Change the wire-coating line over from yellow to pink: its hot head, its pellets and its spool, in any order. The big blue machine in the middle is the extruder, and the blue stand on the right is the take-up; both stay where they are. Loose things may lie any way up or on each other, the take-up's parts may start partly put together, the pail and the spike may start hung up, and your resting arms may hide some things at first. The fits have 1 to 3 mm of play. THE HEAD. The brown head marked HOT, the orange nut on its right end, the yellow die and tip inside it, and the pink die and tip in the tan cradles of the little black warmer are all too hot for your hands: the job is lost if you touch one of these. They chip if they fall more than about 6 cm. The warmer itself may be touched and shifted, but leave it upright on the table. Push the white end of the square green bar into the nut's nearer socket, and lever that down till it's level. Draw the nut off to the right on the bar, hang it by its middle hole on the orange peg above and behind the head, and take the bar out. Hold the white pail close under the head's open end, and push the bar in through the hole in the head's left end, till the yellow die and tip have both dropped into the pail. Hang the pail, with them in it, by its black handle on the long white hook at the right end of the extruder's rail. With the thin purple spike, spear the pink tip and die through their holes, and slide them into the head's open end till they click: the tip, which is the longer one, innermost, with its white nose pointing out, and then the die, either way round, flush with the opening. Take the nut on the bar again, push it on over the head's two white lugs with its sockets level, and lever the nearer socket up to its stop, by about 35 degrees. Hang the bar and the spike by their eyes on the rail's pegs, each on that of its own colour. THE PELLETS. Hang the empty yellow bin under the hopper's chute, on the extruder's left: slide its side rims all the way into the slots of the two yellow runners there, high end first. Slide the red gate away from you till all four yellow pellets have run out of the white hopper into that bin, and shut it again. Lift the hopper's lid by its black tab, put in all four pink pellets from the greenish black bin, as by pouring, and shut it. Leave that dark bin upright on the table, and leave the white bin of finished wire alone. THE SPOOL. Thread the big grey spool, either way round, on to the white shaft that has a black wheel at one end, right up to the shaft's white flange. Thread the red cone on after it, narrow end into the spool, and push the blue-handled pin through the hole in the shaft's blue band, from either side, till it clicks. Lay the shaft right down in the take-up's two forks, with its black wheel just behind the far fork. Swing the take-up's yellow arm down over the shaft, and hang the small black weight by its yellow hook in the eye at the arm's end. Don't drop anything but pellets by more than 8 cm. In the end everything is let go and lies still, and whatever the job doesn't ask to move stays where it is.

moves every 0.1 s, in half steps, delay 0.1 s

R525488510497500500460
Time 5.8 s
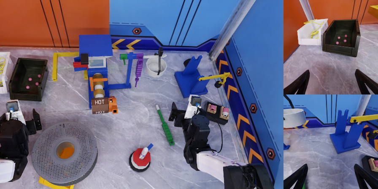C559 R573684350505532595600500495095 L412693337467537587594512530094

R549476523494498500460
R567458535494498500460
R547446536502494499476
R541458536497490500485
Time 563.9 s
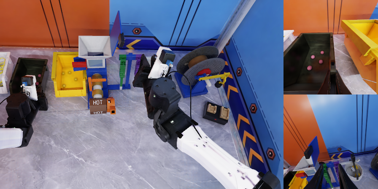C559 R525623358489502599596525510031 L425692365501534594600498499011

hold
L500460497
L500418494
L500388494
L499362498
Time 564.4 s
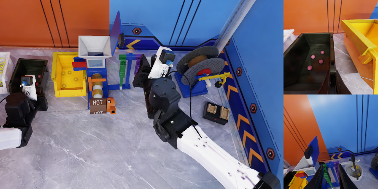C559 R525623358489502599596525510031 L425686363502537593600497499011

L498350507507500502490
L498354507507500502490
L501362502
L503364497501502504490
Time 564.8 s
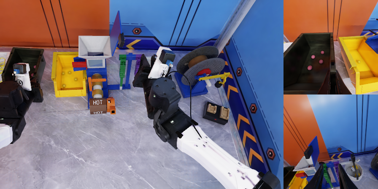C559 R525623358489502599596525510031 L425671364502535593600497499011

L516376491499506520490
L528384486496510535490
L537398481494514548490
L540406479492518552490
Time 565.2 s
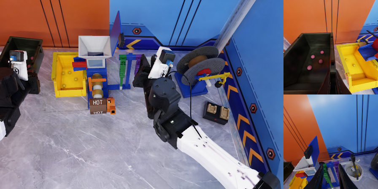C559 R525623358489502599596525510031 L429658364503540592600506494011

L533406477492518555490
L527402474495516555490
L529402475496516556490
L530404474496518556490
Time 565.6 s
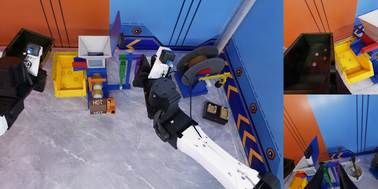C559 R525623358489502599596525510031 L437651363504547588594527481010

L529414478493518556490
L527426482490518556490
L527434482490518556490
L527444482489518557490
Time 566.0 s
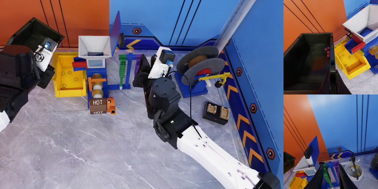C559 R525623358489502599596525510031 L444641361504551586583547469010

L526446478492518558490
L526438478494520558490
L526432478499518557490
L526428481502518554490
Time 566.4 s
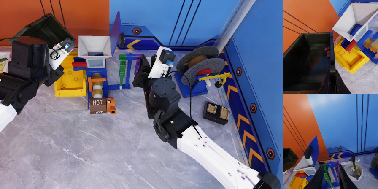C559 R525623358489502599596525510031 L451635360502556583564563456010

L530434482503518553490
L528438484505518551490
L519450486505514543490
L509458487506508534490
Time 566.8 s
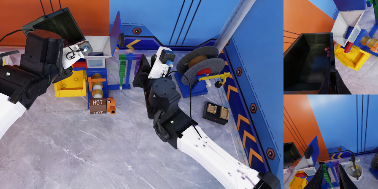C559 R525623358489502599596525510031 L460630359501556583543575449010

L502462490505504527490
L501460492507502523490
L502458493509504519490
L503458492507504518490
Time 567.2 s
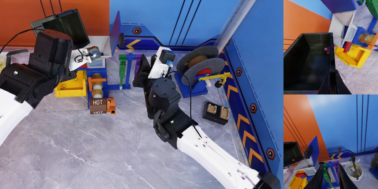C559 R525623358489502599596525510031 L462630358499557582533578447010

L499458493509502513490
L496458495509498511490
L492462494509496508490
L489462494508496506490
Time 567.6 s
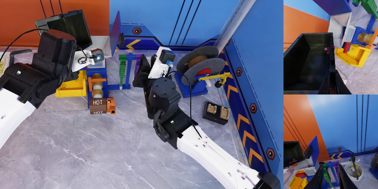C559 R525623358489502599596525510031 L463629358499557582529579446010

L489460494510496505490
L489460494508496503490
L490464495508496503490
L493474495507498502490
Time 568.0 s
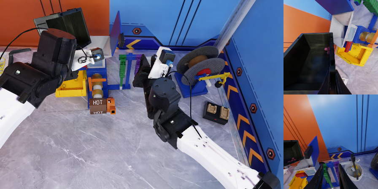C559 R525623358489502599596525510031 L463626358497555584528581448010

L495488497
L496494495
L499494496
L499494496
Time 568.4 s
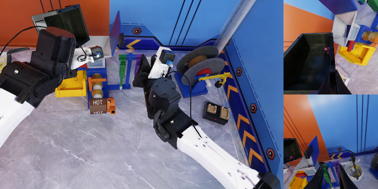C559 R525623358489502599596525510031 L462625358496554584527582449010

L499494496
L499494496
L499496496
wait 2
L501504502
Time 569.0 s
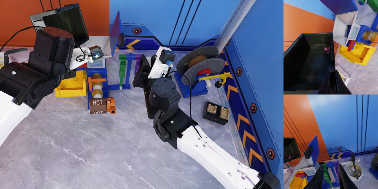C559 R525623358489502599596525510031 L462624357496553585527582450010

L503504503
L503502503
L503500503
L503500503
L503502503
L503502503
L503502503
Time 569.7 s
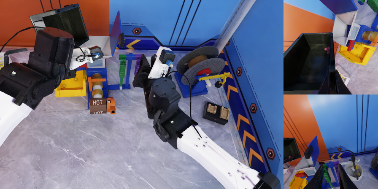C559 R525623358489502599596525510031 L462624357496553585528582450010

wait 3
L505504503499500508490
L510506505502500517490
L511508506503498524490
L512510511505496530490
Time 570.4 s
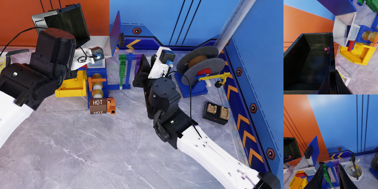C559 R525623358489502599596525510031 L464624356495552585524584451010

L507516515505494533490
L503520516503494534490
L500524513502494536490
L499526511501492538490
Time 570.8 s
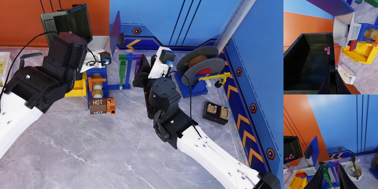C559 R525623358489502599596525510031 L466624357489548587512588453010

L501520510501492538490
L504514510501492538490
L502506509501492538490
L501498507503492537490
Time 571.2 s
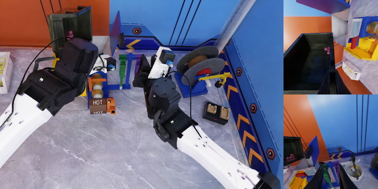C559 R525623358489502599596525510031 L468626357481545588498589454010

L502490506505492536490
L502482506506492534491
L502482506506492534491
L502484506505492536491
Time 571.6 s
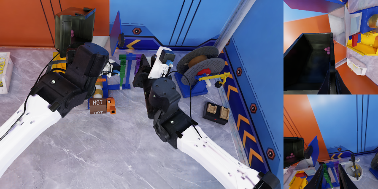C559 R525623358489502599596525510031 L471626357475540588485588456010

L504492505503492537491
L504498505503492537491
L503506503501492538491
L501512502500492537491
